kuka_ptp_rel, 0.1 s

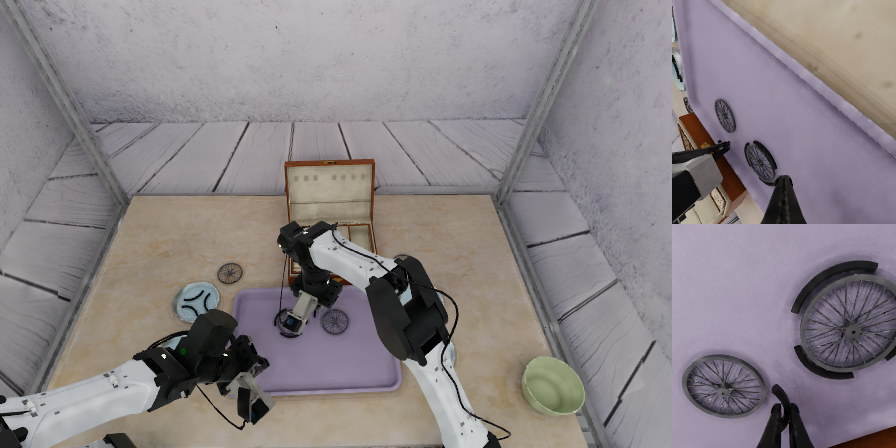R joints 39 133 111 -67 0 -111, 353 -23 34, -1 -1 -100, 50 87 -1, 7. L joints -40 69 26 -8 13 106, 204 86 63, 33 -56 -76, -38 66 -65, 0. Camera -120 -51 869, 66 -2 -75, -1 -100 1

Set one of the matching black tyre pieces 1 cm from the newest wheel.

R: PTP_REL {A1 0.23, A2 0.11, A3 -0.71, A4 0.74, A5 0.07, A6 -1.68}
R: GRIP(2.2)
